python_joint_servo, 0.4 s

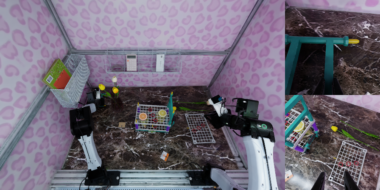R joints -14 59 76 -68 -27 -29, 253 -288 304, 64 30 -71, 42 -91 0, 28. L joints 16 129 82 6 9 8, 565 432 34, 76 4 -65, 6 -100 0, 12. Camera -81 59 886, 63 1 -77, 0 -100 -1
right.servo_j([-0.250, 1.030, 1.322, -1.186, -0.468, -0.510])
right.gripper.move(0.028)
left.servo_j([0.275, 2.244, 1.437, 0.105, 0.164, 0.142])
left.gripper.move(0.012)

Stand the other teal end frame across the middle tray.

left.servo_j([0.276, 2.211, 1.441, 0.105, 0.165, 0.141])
left.gripper.move(0.000)
